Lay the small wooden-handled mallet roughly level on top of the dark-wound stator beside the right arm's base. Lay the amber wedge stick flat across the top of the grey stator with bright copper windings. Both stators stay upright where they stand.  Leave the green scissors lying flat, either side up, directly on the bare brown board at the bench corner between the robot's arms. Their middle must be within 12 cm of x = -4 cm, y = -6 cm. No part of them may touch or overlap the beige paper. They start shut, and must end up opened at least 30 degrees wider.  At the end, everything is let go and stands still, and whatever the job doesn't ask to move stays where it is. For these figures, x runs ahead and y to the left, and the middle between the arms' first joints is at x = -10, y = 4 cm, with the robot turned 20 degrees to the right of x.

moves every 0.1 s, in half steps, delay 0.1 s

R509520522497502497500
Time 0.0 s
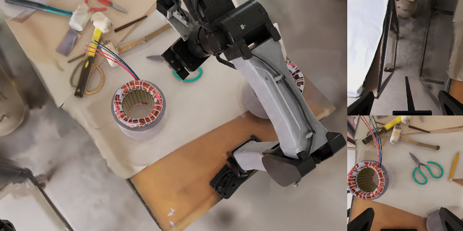C574 R507663335469590530569500572092 L413664235470590531568498573092

R518540541496504496500
R524558559493506493500
R513548550496502496500
R507544553497498497489
R508544554497498497489
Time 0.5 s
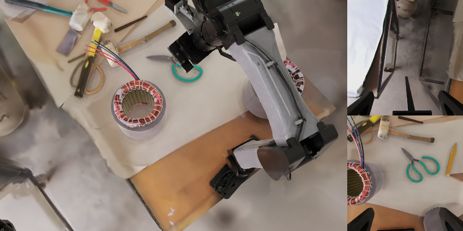C574 R511672342475593528574500567090 L413664235470590531568498573092

R515554565495502497494
R510546553495500497500
R510548553495500497487
R511546554495500497487
R518556562492502494493
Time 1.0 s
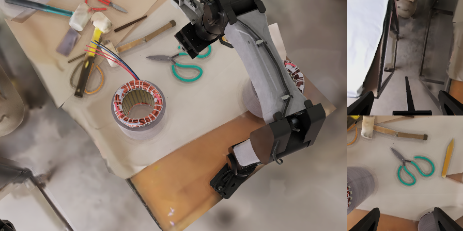C574 R515681354480595525577499564070 L413664235470590531568498573092

R514548549493502495500
R514548552493502495488
R517546555495502494488
R523556565492504491493
R518542556495504491500
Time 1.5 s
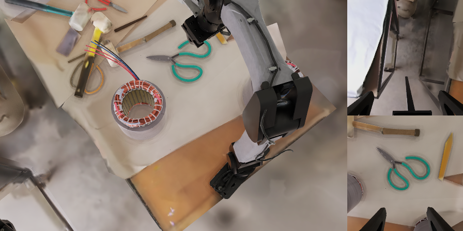C574 R519694363485598516580502560058 L413664235470590531568498573092

R519532561498504491488
R522530564499504493489
R528540574496506490494
R527538557495506491500
R524542554495504491494
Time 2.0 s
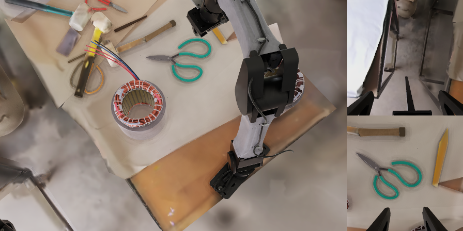C574 R523703373490599512583502556047 L413664235470590531568498573092

R525540555495504491495
R529546568493506490500
R525540555492506491500
R527546548492506491500
R529546547489506491500
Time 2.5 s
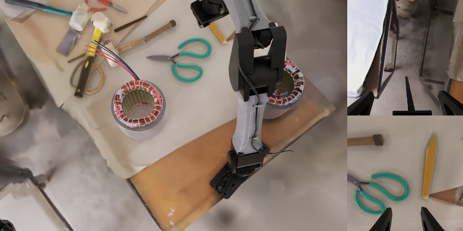C574 R527713385494600508585501552042 L413664235470590531568498573092

R530552554489506491500
R529548541488506492500
R529546520484504491500
R525536510485504492500
R521532511486502494500
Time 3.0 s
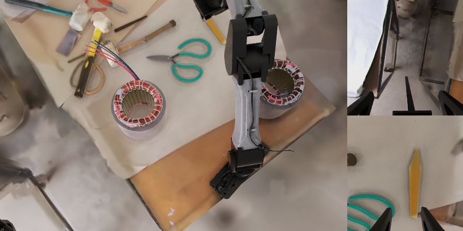C574 R530721396497600507587499549042 L413664235470590531568498573092

R521532505486502494500
R521530500483502493500
R519526494483502493500
R517522492486502494500
R516522488486502494500
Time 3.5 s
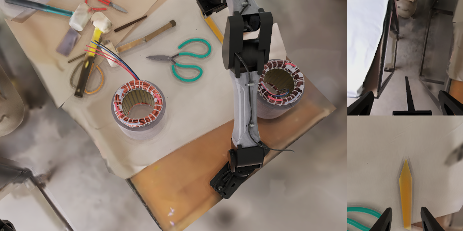C574 R531726401499600505588499547042 L413664235470590531568498573092

R518522490486502494500
R517524492485502495500
R518522490485502495500
R515518484485502495500
R513512478486500496500
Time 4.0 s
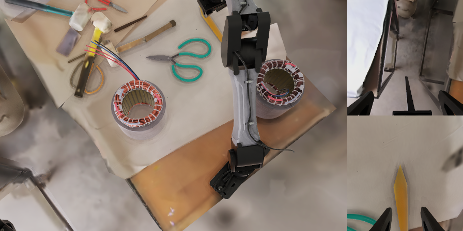C574 R532728403499600504589499546042 L413664235470590531568498573092

R511508479488500495500
R511508479489500497500
R511508479489500497500
R510508481489500497500
R506508486492500497500
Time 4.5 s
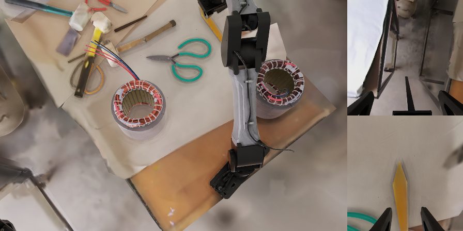C574 R533729402500600501589499546042 L413664235470590531568498573092

R503506492
R502502496
hold
hold
hold
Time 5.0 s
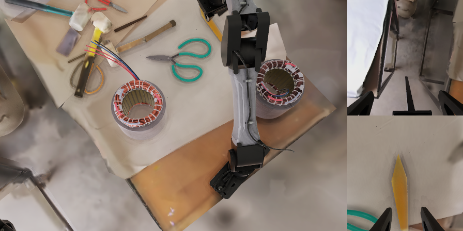C574 R534729400501600498589499546042 L413664235470590531568498573092

hold
R497502497
R498506491
R496508490500498500500
R495504491
R493494501507496502500
R493490501508496500500
R493486507510496502500
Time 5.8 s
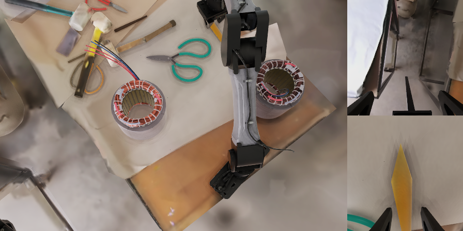C574 R534735396502600492589502546042 L413664235470590531568498573092

R493488507513496502500
R494490505510496502500
R500500500500500500500
hold
hold
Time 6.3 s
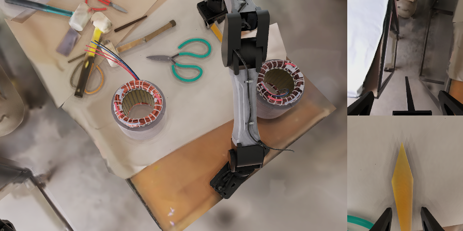C574 R534734397502600494588501547042 L413664235470590531568498573092

R496502496
R496502493
R497500494
R500500497500500500460
R499500499500500500460
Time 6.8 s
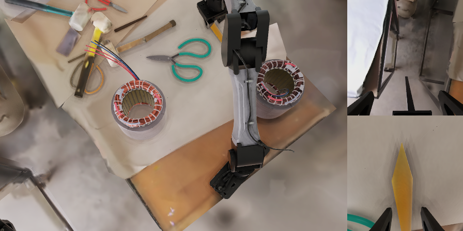C574 R534734396502600493588501547019 L413664235470590531568498573092

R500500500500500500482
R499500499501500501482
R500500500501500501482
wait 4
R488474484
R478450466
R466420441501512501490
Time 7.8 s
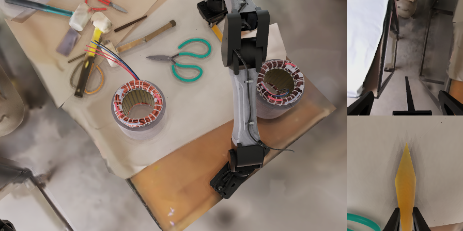C574 R534734395502600492588502547019 L413664235470590531568498573092

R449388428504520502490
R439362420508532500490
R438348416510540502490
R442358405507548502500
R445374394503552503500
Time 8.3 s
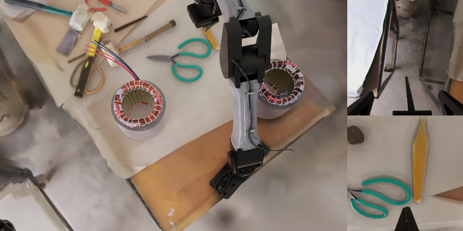C574 R524715380502600494593500536000 L413664235470590531568498573092

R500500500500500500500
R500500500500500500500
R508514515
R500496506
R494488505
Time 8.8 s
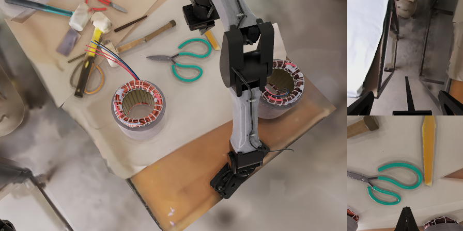C574 R522713376502600492595500531000 L413664235470590531568498573092

R494488505506500500500
R501506528507496502534
R510524550510490502534
R516536569513486502522
R515534565510488502500
R515530565513490502507
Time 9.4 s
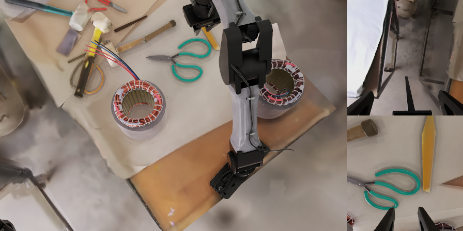C574 R523716379502600493594501535034 L413664235470590531568498573092

R512520559513490502507
R509518559513488502500
R510518556511490501500
R510518547510492502500
R508514542508494500500
